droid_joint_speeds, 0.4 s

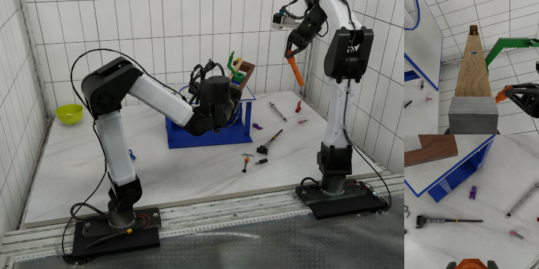R joints -8 100 126 -95 -22 -51, 350 -291 324, 39 33 -86, 72 -69 6, 23. L joints -75 84 42 43 -46 -74, 220 -56 263, 87 -49 0, -13 -22 97, 24. Camera -759 259 685, 85 -19 -49, -22 -98 0

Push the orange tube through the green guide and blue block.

[0.16, -0.38, -0.22, 0.32, -0.52, 0.34, 1.00, 0.00, 0.00, 0.00, 0.00, 0.00, 0.00, 1.00]
